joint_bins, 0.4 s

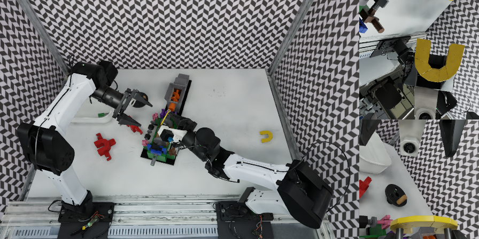R joints 50 72 29 40 7 -46, 275 -11 225, 73 68 -7, 51 -47 72, 45. L joints -15 105 102 -89 61 -45, 280 78 264, -25 -85 -47, 61 -52 60, 75. Camera -119 -39 880, 52 -1 -85, -1 -100 1

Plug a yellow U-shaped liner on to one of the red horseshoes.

127 129 127 130 125 127 0 128 129 128 126 129 130 184
